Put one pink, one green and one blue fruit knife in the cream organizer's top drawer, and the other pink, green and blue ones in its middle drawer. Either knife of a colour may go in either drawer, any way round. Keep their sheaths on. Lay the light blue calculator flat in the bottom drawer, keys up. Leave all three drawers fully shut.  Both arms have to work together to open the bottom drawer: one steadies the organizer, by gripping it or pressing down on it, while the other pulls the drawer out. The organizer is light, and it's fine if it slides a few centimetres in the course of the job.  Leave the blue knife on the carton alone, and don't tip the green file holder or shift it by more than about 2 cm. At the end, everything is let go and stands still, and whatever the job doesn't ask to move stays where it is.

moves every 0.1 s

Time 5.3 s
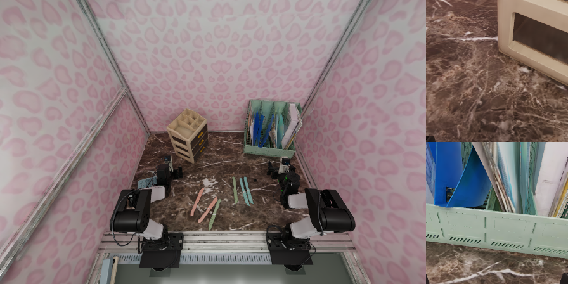C550 R593692368506517598600495495096 L432706369494553585600502506096

R494495503499500503460 L508501490497504500460
R487490506499500505460 L516502480494507500460
R473487509497498509460 L522498468491509500468
R465485511496497513477 L527494462490511501489
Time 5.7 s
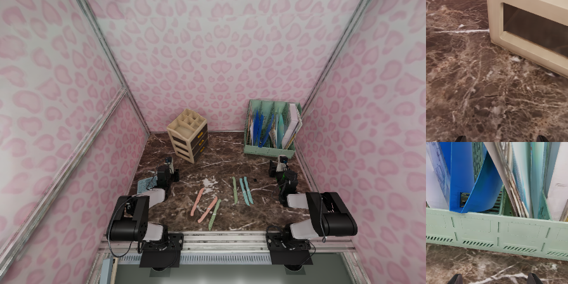C550 R588691369503518598600498497049 L434705365496555583600502503052

R464490510493498514486 L526494461489511501494
R464496508490498515500 L523494461488509502500
R463498508489498515500 L520493461486507503500
R461497507489498516500 L519490462486506503500
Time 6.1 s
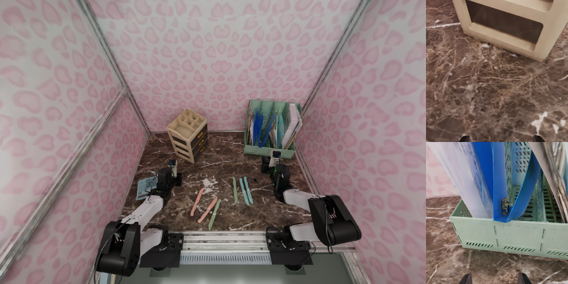C550 R574687373494523597599511504035 L443699355505559581600502492047

R461496507489497516500 L519488461487506503500
R461496507489497516500 L519488461487506503500
R461496508489497516500 L520492458486506503500
R471499505491498512500 L512498468488503502500
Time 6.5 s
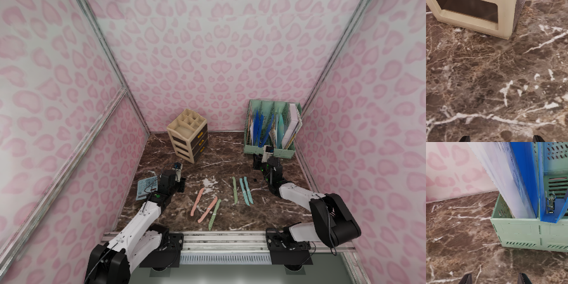C550 R561683375484529594596527509035 L451694345512566574598503481047

R470503505490498511500 L512498468489502502500
R467504505489497512500 L514497466489502502500
R458500508489495514500 L521492462490504501500
R468499506492497511500 L514490473494501501500
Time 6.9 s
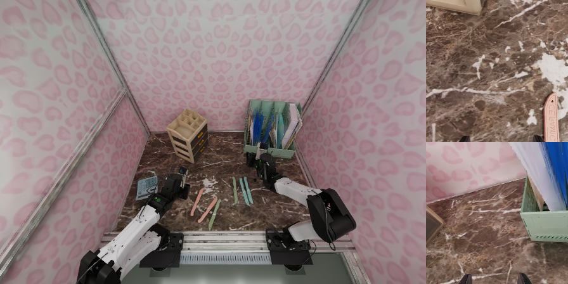C550 R550682377477535591592538509035 L458693334517573566596503472047

R467499506492496512500 L511493473494499501500
R464500505491496512500 L513496471493499502500
R455497508490494514500 L519493466493500501500
R465497505492495511500 L512491477496498500500
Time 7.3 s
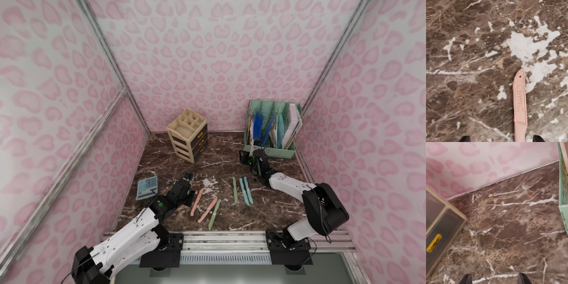C550 R539681379468538587587549510035 L466692325521577560594501465047

R466498505491495512500 L504494483496495501500
R464499505490495512500 L501498487496494503500
R454498507489493514500 L506499485496497504500
R464499503492495511500 L505497490497497503500
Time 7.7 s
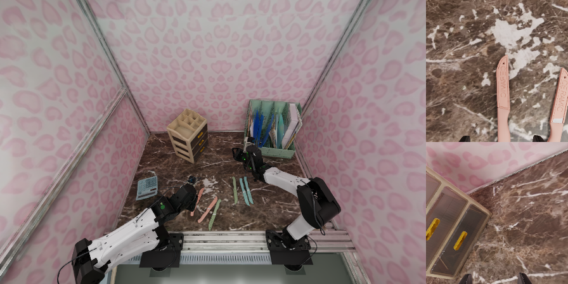C550 R529679382459539582580560511035 L470692319522580556593500463047

R464500503491494512500 L498497496498496502500
R462500504490494513500 L494495500500495501500
R456497507490493514500 L495494501501496501500
R452495507489492516500 L496494501501496501500
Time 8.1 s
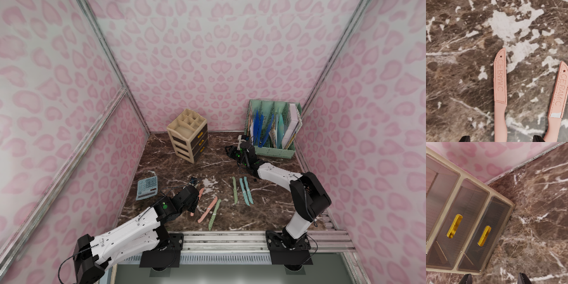C550 R516678384449540576570571510035 L471693317520582554593501464047

R451495507487491518500 L496494501501497500500
R462497506489493515500 L496494501
R467492511490493517500 L498494501501498499500
R470486516492493520500 L499495501501499499500
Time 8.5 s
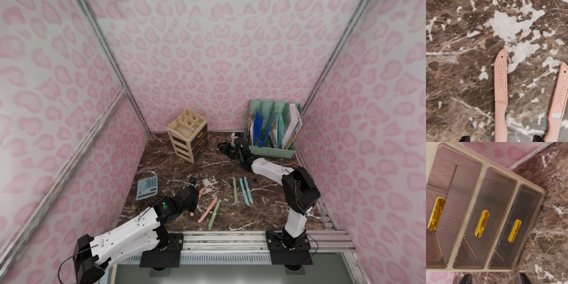C550 R505676388437537569557582507035 L471693317520582554594501465047

R476486515494494517500 L499495501
R475487514493493518500 L499496501
R473488514491492519500 L500496500
R469487518490491522500 L500496500
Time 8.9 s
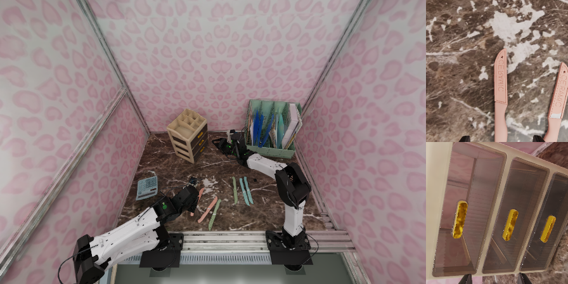C550 R496673392427531561541591504035 L471693317520582554594501465047

R470488517490491521500 L499496501
R477491512491492517500 L499496501
R481490509493493515500 L499496501
R484490509494494514500 L500496500
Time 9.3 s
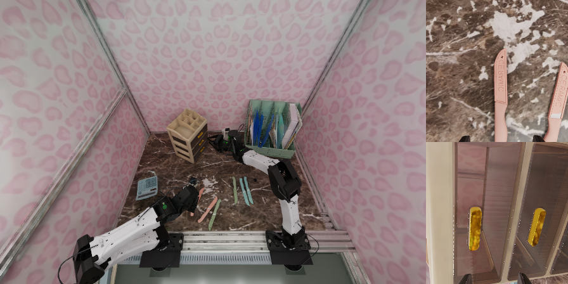C550 R489671395419524553526596497035 L471693317520582554594501465047

R485490509495495513500 L499496501
R488493509496496511500 L499496501
R492495507497497508500 L499496501
R492494506498497506500 L500496500
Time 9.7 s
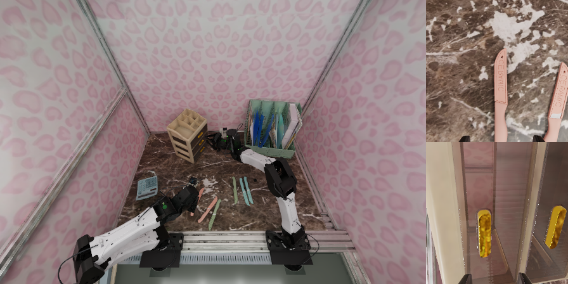C550 R485670397415519549518598493035 L471693317520582554594501465047

R492493506499497506500 L500496500
R493494505500497505500 L500496501
R497500503500499502500 L499496501
R500504502499501500500 L499496501
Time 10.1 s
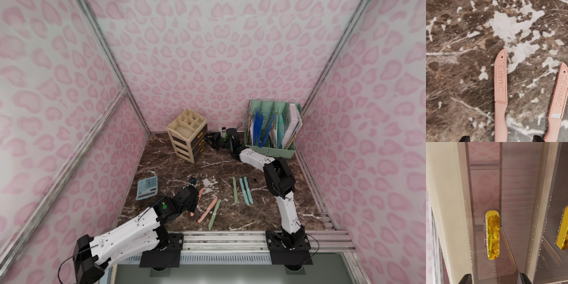C550 R484669397413517547515599492035 L471693317520582554594501465047

R501504503 L499496501
R501504503 L499496501
R500504502 L500496500
R500503502 L500496500
R500504502 L499496501
R501504502 L499496501
R501504502 L499496501
R501504502 L500496500
R500504502 L499496501
R500503502 L499496500
R500504502 L499496501
R500503502 L500496500
R500503502 L499496501
R495508504498501499500 L501505502500500499500
R490512507496501498500 L503515503499501499500
R485513515496502498500 L505529506
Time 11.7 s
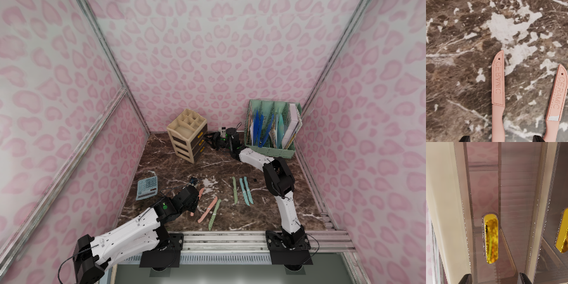C550 R484669398414517547515598491035 L472693317521581555593499464047

R483512522497503498500 L504538510
R480510520498502498500 L506541513500500500500
R479509516 L508539516
R484508509 L510524515503500497500
